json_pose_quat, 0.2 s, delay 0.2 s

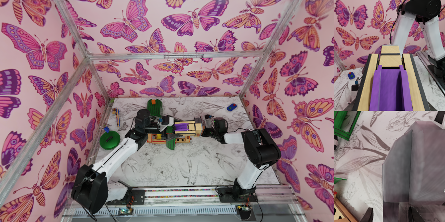R 396 -146 35, 53 62 -58, 31 -78 -55, 40. L 245 10 309, -3 -100 -5, -97 4 -22, 66. Camera -105 73 888, 62 0 -78, -2 -100 -1
{"right": {"position": [0.396, -0.146, 0.035], "rotation": [0.330, -0.886, -0.058, -0.319], "gripper": 0.040}, "left": {"position": [0.245, 0.010, 0.309], "rotation": [0.438, 0.444, -0.574, 0.531], "gripper": 0.066}}

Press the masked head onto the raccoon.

{"right": {"position": [0.395, -0.145, 0.034], "gripper": 0.000}, "left": {"position": [0.245, 0.010, 0.308], "gripper": 0.025}}
